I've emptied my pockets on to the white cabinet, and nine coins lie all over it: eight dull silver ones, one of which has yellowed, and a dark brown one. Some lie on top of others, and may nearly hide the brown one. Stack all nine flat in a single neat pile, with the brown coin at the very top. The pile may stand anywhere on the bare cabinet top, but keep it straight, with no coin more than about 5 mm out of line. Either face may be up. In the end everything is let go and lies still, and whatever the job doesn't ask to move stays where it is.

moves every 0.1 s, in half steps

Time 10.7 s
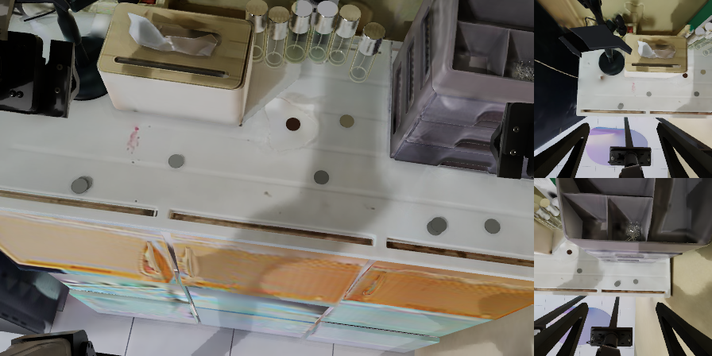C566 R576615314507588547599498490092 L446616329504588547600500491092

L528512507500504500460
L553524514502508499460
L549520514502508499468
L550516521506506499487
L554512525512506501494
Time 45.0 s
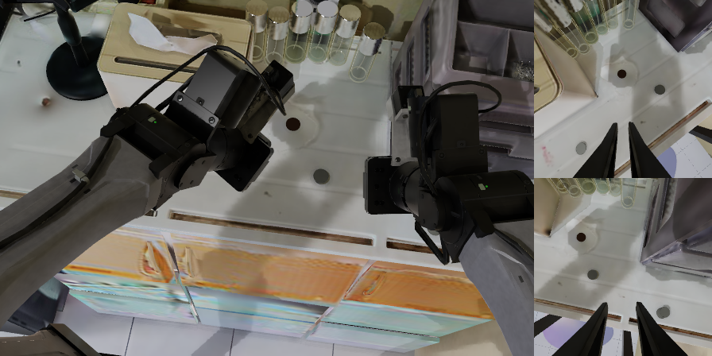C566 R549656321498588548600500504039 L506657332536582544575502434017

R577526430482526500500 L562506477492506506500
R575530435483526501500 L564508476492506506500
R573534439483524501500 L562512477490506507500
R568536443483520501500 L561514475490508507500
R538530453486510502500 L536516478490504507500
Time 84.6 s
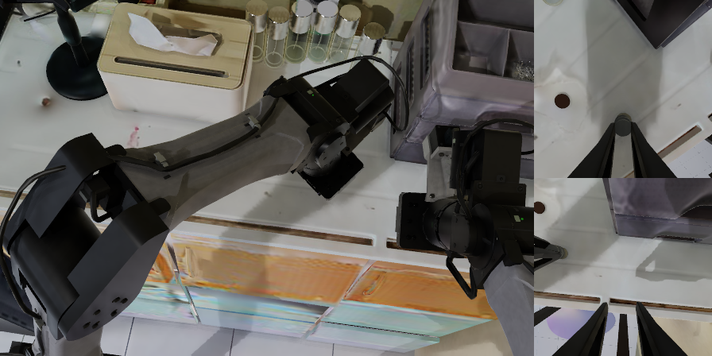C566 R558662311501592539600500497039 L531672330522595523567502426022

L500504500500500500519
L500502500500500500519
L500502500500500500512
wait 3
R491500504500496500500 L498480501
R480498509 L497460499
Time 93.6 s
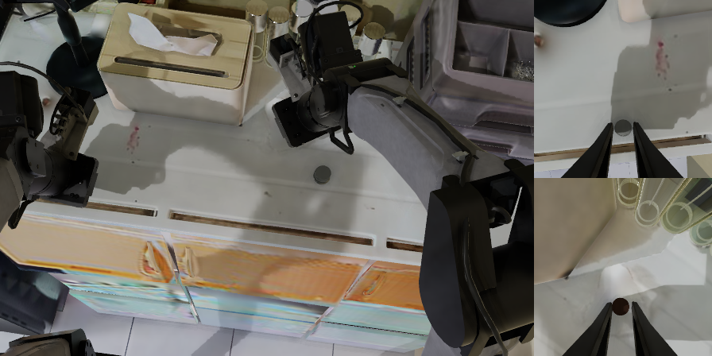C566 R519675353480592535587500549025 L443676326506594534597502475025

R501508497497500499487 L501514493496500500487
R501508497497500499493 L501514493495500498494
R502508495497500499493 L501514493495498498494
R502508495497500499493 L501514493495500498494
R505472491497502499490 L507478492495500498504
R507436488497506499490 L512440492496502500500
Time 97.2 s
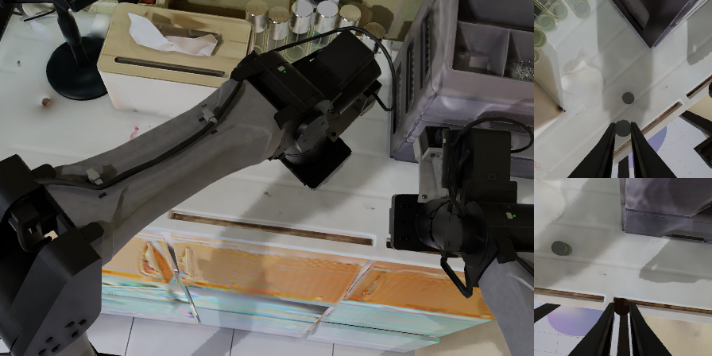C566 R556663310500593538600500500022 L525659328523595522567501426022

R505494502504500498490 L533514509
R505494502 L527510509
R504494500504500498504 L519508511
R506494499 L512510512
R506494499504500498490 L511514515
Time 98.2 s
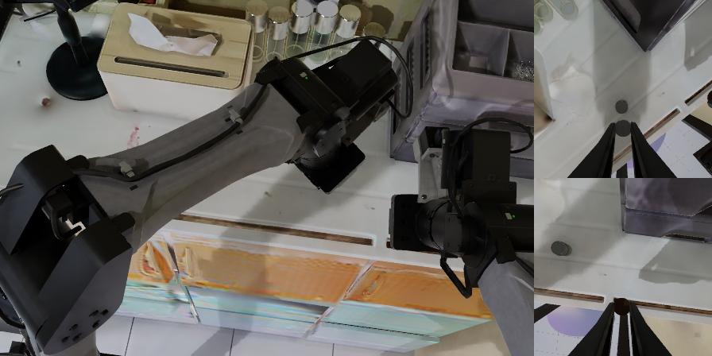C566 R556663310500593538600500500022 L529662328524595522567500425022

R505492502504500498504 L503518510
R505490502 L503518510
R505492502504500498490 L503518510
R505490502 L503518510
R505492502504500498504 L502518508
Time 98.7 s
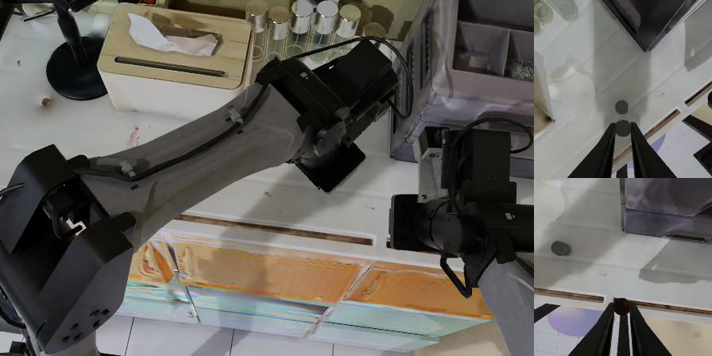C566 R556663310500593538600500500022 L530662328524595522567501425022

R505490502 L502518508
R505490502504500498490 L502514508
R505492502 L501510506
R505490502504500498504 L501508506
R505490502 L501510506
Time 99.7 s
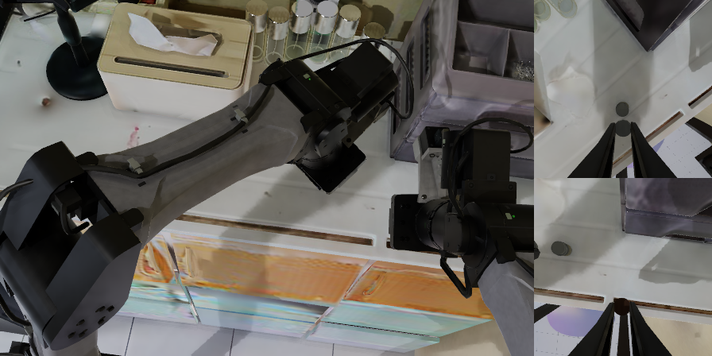C566 R556663310500593538600500500022 L530663328523595522567501426022

R505492502 L500506504
R505490502504500498504 L502504504
R504492500 L500504504
R505492502504500498490 L500504504
R504492500 L500504504
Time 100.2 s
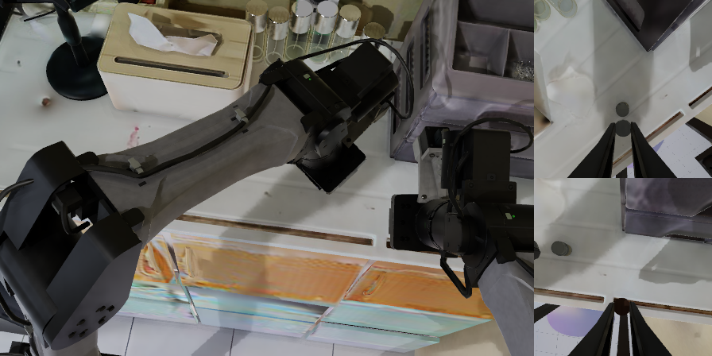C566 R556663310500593538600500500022 L530663328523595522567501426022

R504492500504502498504 L502504504
R504492500 L500504504
R504492500504502498490 L502504504
R504492500 L502502504
R505492502504502498504 L502502504
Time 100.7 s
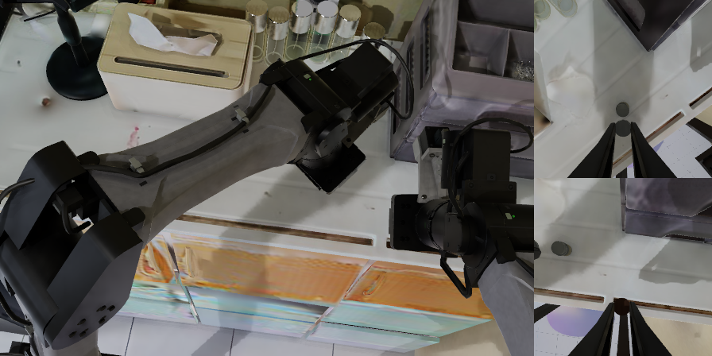C566 R556663310500593538600500500022 L530664328522595522567501426022

R505492502 L502502504
R504492500504502498490 L503514507
R504492500 L506522508503500501500
R504492500504502498504 L506526508
R504492500 L505526506
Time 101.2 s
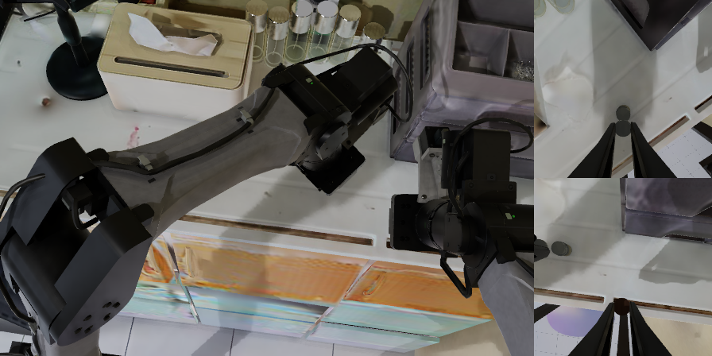C566 R556663310500592538600500500022 L530666329522595522567502426022

R504492500504502498490 L507520505
R504492500 L507514505
R504496500502500499504 L506514504
L504518503
R503498501500500500490 L503520501
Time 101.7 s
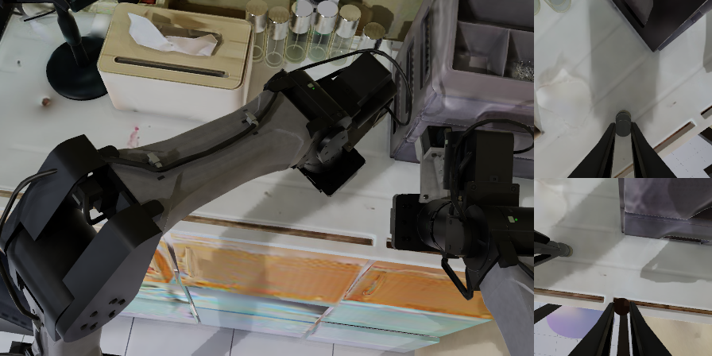C566 R556663311500592539600500500022 L531669330522595523567502426022

L503516501
R503498501500500500504 L503508501
L503504501
R503498501500500500490
hold
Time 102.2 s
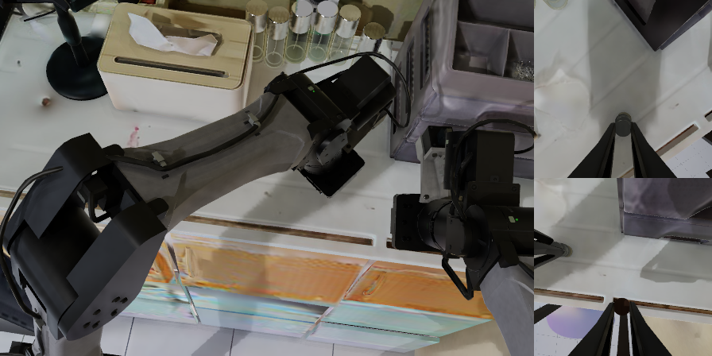C566 R557663311500592539600500500022 L531670330522595523567502426022

R502500499500500500504
hold
R503498501500500500490
R502500499
R502500499500500500504
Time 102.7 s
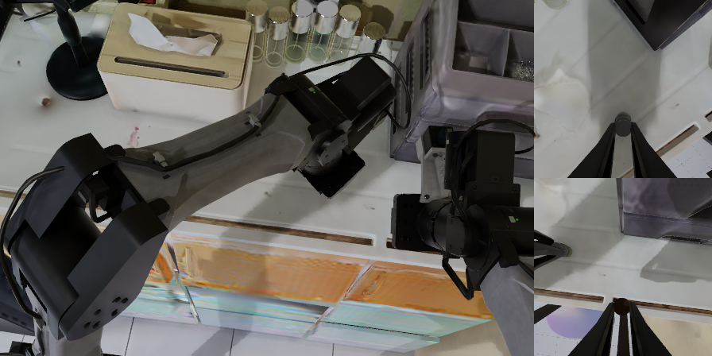C566 R557663311500592539600500499022 L531671330522595523567502426022

hold
R502498499500500500490
R502498499
R500500500500500500504
L500502500
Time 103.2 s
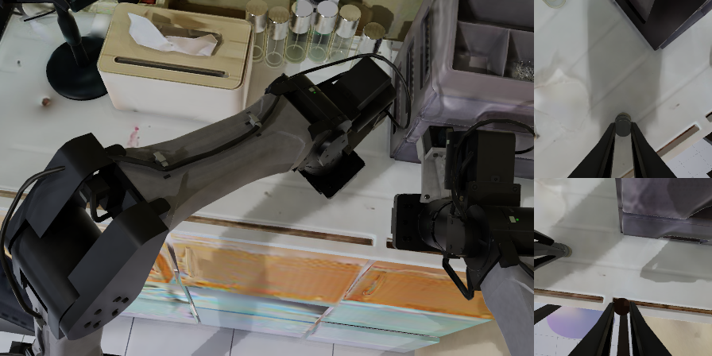C566 R557663311500592539600500499022 L531671330522595523567502426022

R500500500500500500490 L500504500
hold
R500498500500498500504 L500502500499500498519
L500500500501500497519
R500500500500500500490 L500500500501500497512
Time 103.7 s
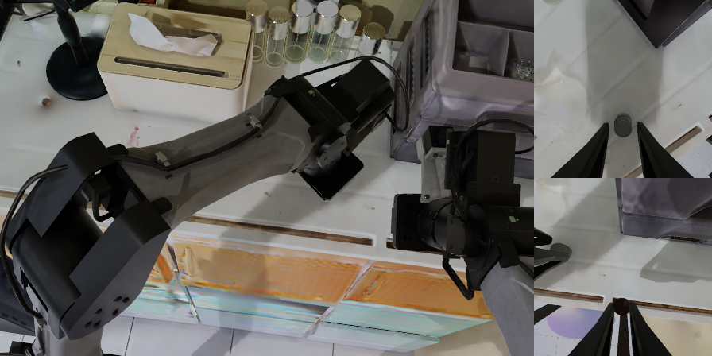C566 R557663311500592539600500499022 L531672330522595523567502426040

L501496502
R500498500500498500504 L504492503
L504490503
R496498502500498500490 L501470502
R492496506 L501450502
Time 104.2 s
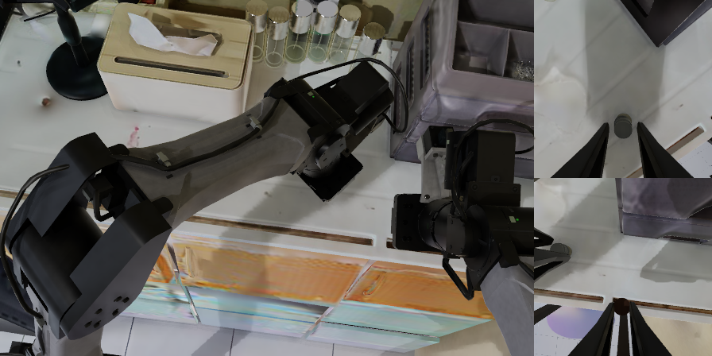C566 R557663311500592539600500499022 L531672330522595523567502426040

R483492510499494498504 L492430502501496497500
R476490516499492498500 L484410499501494497500
R470488521499490498490 L455410493500490496500
R471484527500492500490 L428408488500488496500
R474480528500492500504 L413408484501486493500
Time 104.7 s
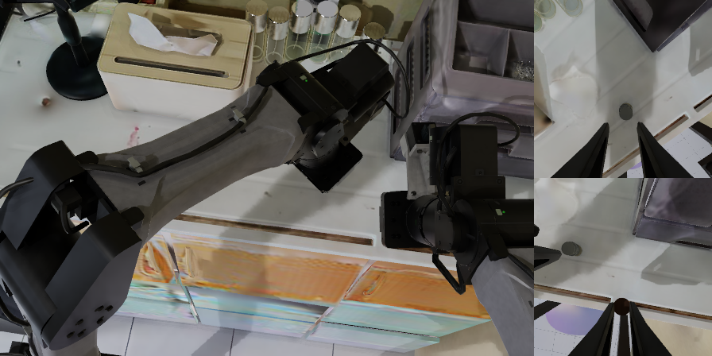C566 R552662312497592538600500506022 L527662330522594524570502428040

R469476533501492497500 L400426481501484493500
R464474535501490497490 L397448474497484495500
R461476534500490496490 L402460471496486495500
R459476535498488496504 L405466472497486493500
R455476535497488495500 L405470472498488492500
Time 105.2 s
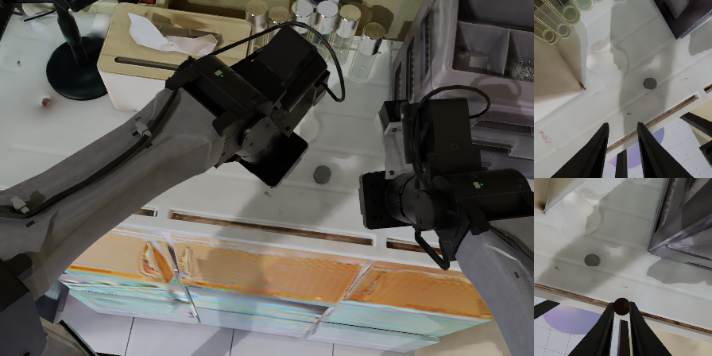C566 R545659318495592540599499515022 L509656328521594528578502437040

R456478534497488495490 L413474471498490492500
R447482534497486495490 L424490476499492494500
R447486532495486494504 L437504479497494495500
R454490529493486495500 L449510482
R463500524494490496490 L474512492499500498500
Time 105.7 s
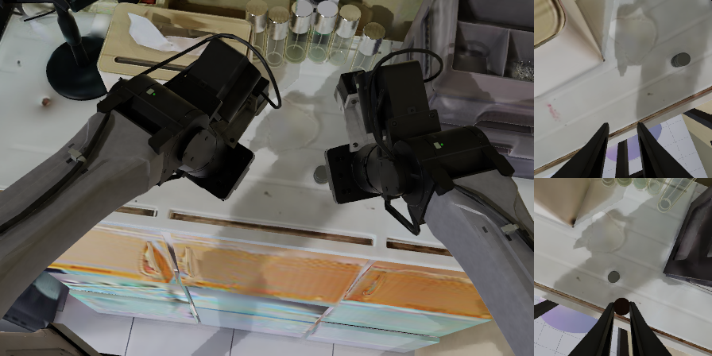C566 R534656325492591540597498526022 L494660324516595527583501445040

R471510518494492496490 L496508500503502496500
R472516516494492496504 L504506505505502497500
R474514519496494497500 L503508507504500500500
R479504521499494498490 L505506506
R484502521501496502490 L504502505
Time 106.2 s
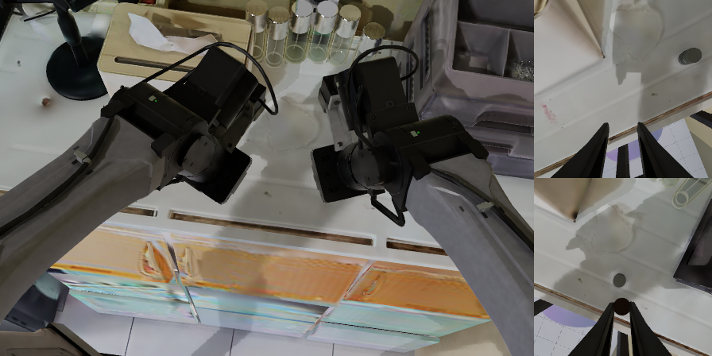C566 R531660326491593535596498529022 L493663325516595527583502445040

R485504520501496502504 L502498504
R487508519 L502494504
R490514516499496503490 L501494502
R491518513497496504490 L501494502
R489516510497496504504 L500494500
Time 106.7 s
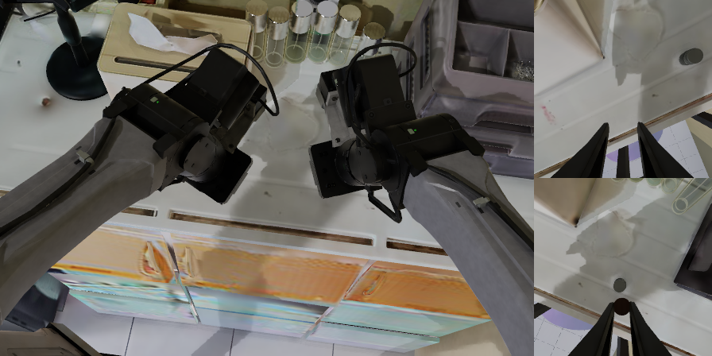C566 R530660328490592537596498529022 L494663325516595527583502445040

R489518505495496503500 L500494500
R491516504495496503490 L500494500
R492516502494496501490 L500494500
R492516502494496501504 L500494500
R494516501496496500500 L500494500
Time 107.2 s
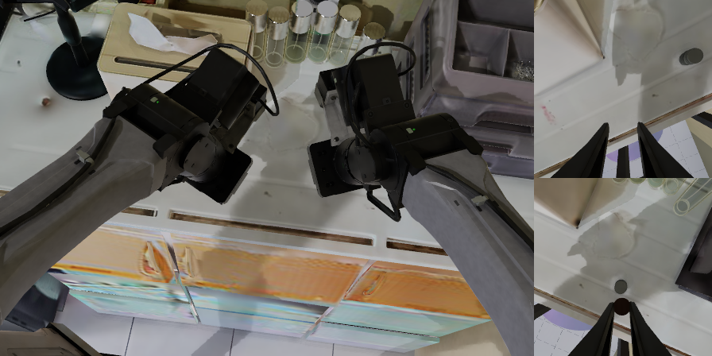C566 R530660328490592537596499529022 L494663325516595527583502445040

R494516501496496500490 L500494500
R494516501496496500490 L500494500
R494516501494496501504 L500494500
R494516501494496501500 L500494500
R496514500494496501490 L500494500
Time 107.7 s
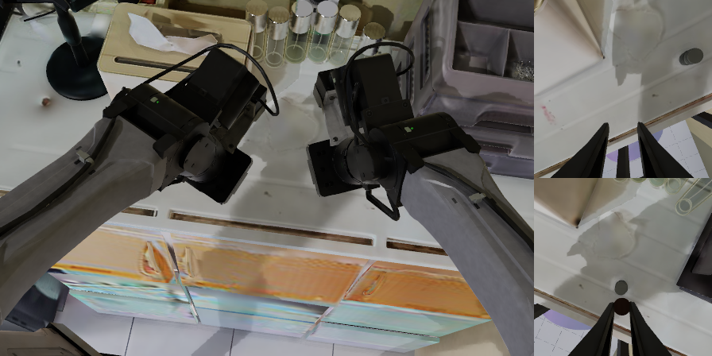C566 R530661328489592537595499530022 L494663325516595527583502445040

R496510500 L500494500
R496510500496498500504 L500494500
R496510500 L500494500
R496510500496498500490 L500496500
R497510499
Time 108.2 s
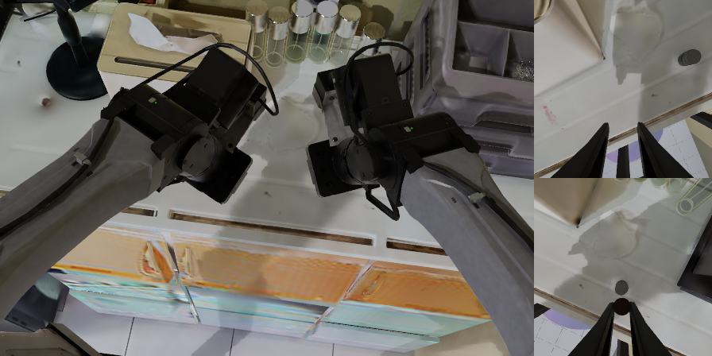C566 R530661328489592537595499530022 L494663325516595528583502445040

R497510499496498500504
R496510500
R496510500496498500490
R496510500
R496510500496498500504
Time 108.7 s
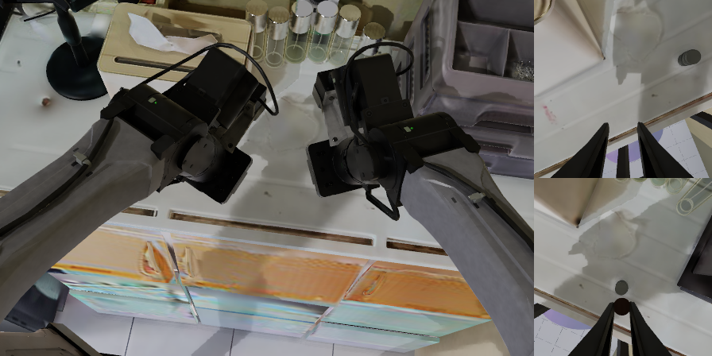C566 R530661328489593536595499530022 L494662325516595528583502445040

R495520504498498501500
R494526510501498502490
R492528511
R493524512504500503504
R493520512
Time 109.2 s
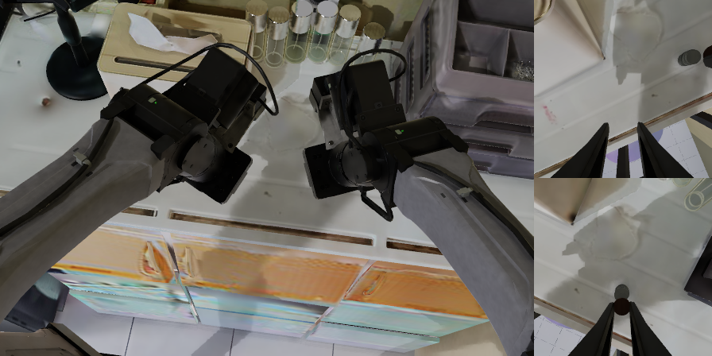C566 R529665329489593536595499531022 L494662325516595528583502445040

R494514510504500503490
R495514507
R495518507501500502504
R495520504
R495516503500500500490
